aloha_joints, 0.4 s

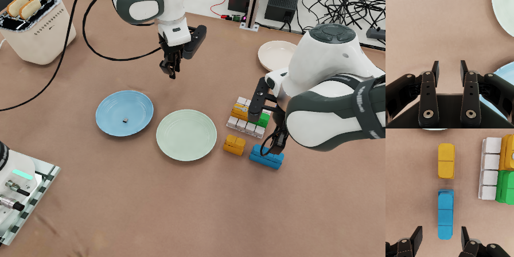R joints 43 2 5 -145 -2 146 -35, 303 -184 118, 0 -1 -100, 100 -9 0, 58. L joints 0 26 -35 -118 22 139 46, 483 183 109, 1 0 -100, -99 11 -1, 34. Camera -98 -70 719, 52 17 -84, 31 -95 0
[-0.008, 0.455, -0.611, -2.065, 0.376, 2.425, 0.809, 0.39, 0.747, 0.030, 0.095, -2.530, -0.043, 2.553, -0.606, 0.65]

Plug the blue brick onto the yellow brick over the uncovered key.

[-0.008, 0.455, -0.611, -2.065, 0.376, 2.425, 0.809, 0.38, 0.746, 0.193, 0.088, -2.510, -0.079, 2.698, -0.581, 0.66]
